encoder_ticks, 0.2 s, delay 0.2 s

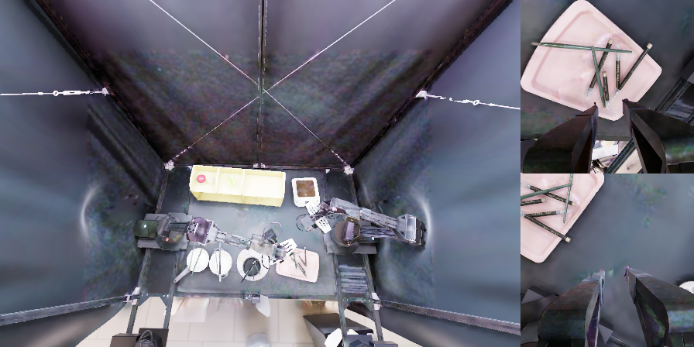R joints -19 -37 39 17 73 -51, 11 -242 217, -18 31 -93, 86 51 0, 16. L joints -13 42 -43 8 69 -138, -119 -148 144, 5 -37 -93, 53 -77 34, 20. Camera -216 3 1248, 44 -1 -90, 2 -100 2
1836,1625,2492,2238,2881,1465,16,1906,2526,1564,2144,2834,476,20

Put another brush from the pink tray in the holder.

1836,1625,2492,2238,2881,1465,16,1894,2568,1602,2196,2740,405,20
